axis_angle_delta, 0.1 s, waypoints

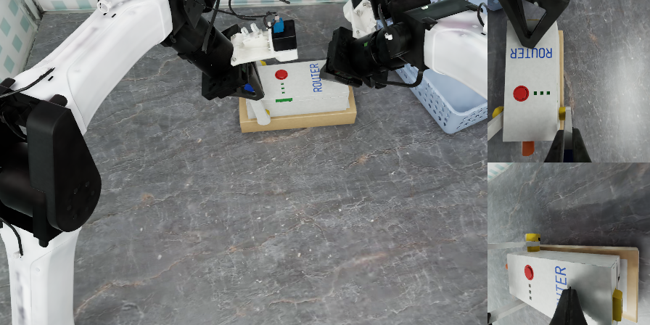R 494 -49 101, 33 54 -77, 6 -83 -56, 0. L 430 65 138, 4 -50 -86, -100 -8 1, 8. Camera -1 5 713, 47 11 -88, 6 -99 -9

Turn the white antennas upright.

right position: 0.0 -0.1 -0.3; rotation: -0.95 0.23 0.22 1.0
left position: 0.1 -0.2 0.3; rotation: -0.93 -0.31 -0.18 1.8; gripper: 0.6
